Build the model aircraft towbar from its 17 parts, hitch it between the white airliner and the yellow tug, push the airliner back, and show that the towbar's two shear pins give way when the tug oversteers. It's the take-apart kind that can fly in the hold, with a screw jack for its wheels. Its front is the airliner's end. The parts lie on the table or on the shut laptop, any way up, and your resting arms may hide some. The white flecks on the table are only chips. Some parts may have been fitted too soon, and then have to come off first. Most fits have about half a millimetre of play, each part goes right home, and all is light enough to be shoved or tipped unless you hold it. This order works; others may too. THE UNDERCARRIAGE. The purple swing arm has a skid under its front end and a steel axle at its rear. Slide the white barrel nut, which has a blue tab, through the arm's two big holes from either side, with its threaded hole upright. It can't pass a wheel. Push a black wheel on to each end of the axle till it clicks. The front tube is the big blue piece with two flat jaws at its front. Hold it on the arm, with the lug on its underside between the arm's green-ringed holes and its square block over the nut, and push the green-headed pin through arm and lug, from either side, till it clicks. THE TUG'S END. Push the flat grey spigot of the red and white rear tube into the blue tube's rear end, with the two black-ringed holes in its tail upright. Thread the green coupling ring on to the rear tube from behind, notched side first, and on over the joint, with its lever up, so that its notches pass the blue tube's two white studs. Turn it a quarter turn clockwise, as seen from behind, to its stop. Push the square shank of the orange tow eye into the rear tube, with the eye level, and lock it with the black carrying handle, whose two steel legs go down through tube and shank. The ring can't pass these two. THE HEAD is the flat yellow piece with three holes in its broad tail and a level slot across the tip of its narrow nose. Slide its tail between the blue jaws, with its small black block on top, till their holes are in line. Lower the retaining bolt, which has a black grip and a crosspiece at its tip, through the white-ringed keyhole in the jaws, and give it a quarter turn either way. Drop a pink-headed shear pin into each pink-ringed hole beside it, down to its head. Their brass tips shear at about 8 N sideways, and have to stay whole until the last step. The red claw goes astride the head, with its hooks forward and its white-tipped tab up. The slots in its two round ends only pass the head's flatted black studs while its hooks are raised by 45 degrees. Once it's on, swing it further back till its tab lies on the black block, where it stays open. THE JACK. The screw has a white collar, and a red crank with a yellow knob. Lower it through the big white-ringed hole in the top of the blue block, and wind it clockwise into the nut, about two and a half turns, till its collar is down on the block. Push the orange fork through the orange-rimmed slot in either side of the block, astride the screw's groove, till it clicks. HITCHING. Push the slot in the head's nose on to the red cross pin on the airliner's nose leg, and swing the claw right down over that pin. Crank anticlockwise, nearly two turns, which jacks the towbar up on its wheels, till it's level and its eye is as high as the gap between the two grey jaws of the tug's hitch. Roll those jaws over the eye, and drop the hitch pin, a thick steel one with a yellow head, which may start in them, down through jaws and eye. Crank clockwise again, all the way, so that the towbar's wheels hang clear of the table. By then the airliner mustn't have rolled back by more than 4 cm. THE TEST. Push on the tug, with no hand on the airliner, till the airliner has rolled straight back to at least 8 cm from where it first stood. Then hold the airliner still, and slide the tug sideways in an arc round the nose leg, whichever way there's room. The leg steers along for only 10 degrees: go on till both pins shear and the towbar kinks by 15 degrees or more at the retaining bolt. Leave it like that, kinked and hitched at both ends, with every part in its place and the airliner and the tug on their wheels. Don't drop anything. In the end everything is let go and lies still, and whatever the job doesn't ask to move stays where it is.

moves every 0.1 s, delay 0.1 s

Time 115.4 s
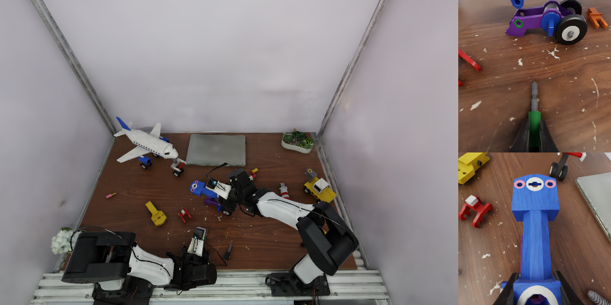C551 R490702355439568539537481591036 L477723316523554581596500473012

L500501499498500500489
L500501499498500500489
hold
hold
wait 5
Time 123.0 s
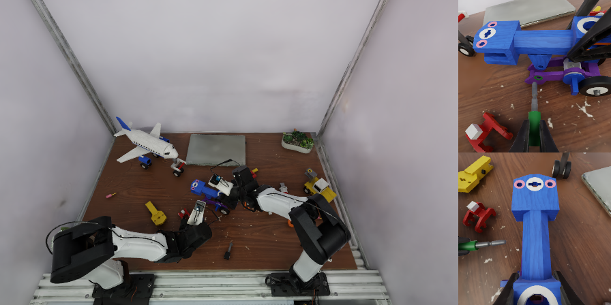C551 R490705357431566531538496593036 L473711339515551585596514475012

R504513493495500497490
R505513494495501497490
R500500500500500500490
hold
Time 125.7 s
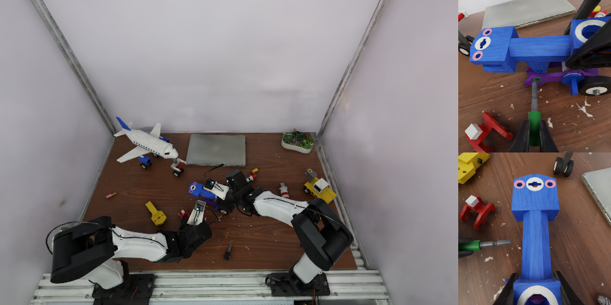C551 R488704354439570537538485591036 L473712339515551584596514474012

R498495503
R498497502
hold
hold
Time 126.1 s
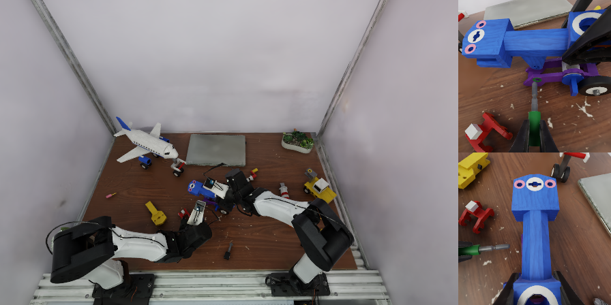C551 R487703355438568538538483591036 L473712339515551584596514474012

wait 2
R501502501499498500490
R502503503499496500490
R502505503499497500490
R501507502
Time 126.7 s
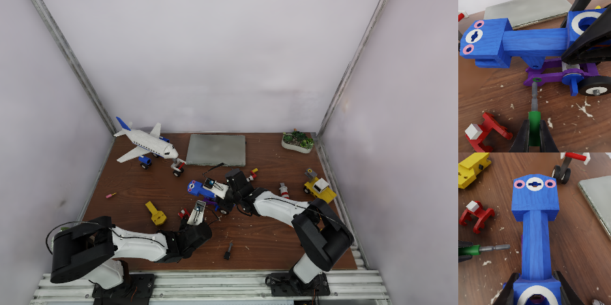C551 R487702355437568538536482592036 L473712339515551584596514474012

R501509501
R500510501
R501512500497499500490
R501513500497499500490
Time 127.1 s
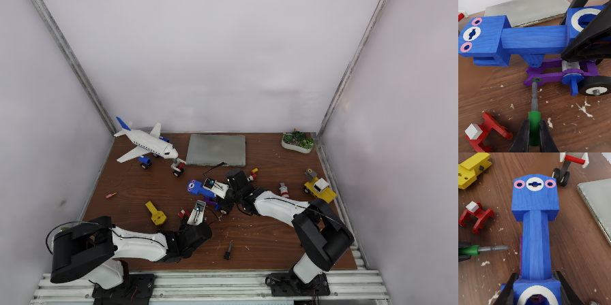C551 R487702356436567539536481592036 L473712339515551584596514474012

R502513499496499500490
R502513499496499499490
R501513498496499499490
R500513497496499499490
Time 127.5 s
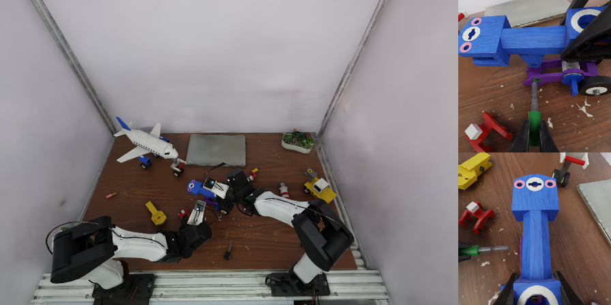C551 R487702356436567539535481592036 L473712339515551584596514474012

R499513496496499499490
R499513495496499499490
R500512495496500499490
R499512494496499499490
R500511495495500500490
R501510497494500500490
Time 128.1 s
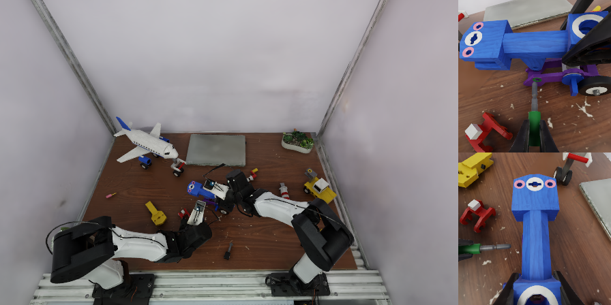C551 R487703355436567538535481592036 L473712339515551584596514474012

R501510499492500501490
R501511500490500502490
R501512500487499503490
R502513502486500503490
